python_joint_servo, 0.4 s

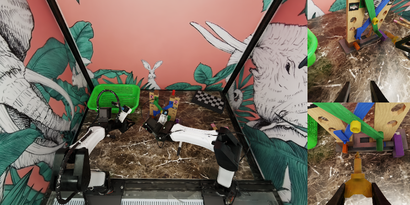R joints 60 107 79 -37 36 67, 308 16 135, 68 -1 -73, -22 -96 -20, 39. L joints 0 78 42 -12 44 26, 329 187 150, 47 -70 -54, -74 -64 18, 32. Camera -122 54 879, 64 0 -77, 1 -100 1
right.servo_j([1.042, 1.861, 1.387, -0.643, 0.631, 1.177])
right.gripper.move(0.039)
left.servo_j([0.004, 1.359, 0.729, -0.209, 0.765, 0.446])
left.gripper.move(0.032)

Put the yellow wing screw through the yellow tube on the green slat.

right.servo_j([1.023, 1.932, 1.482, -0.683, 0.701, 1.193])
right.gripper.move(0.000)
left.servo_j([0.005, 1.359, 0.729, -0.209, 0.765, 0.446])
